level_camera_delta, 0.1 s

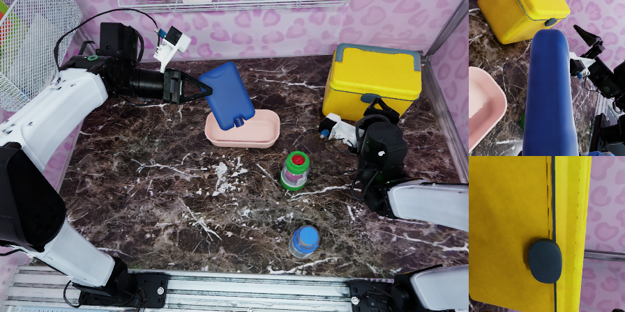R 283 559 387, 28 23 93, 10 -97 21, 71. L -100 449 394, 93 36 9, 34 -71 -62, 25. Camera 699, -7 88 46, 100 8 0

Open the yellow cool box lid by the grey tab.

R502501505503499496499 L500500500500500500475
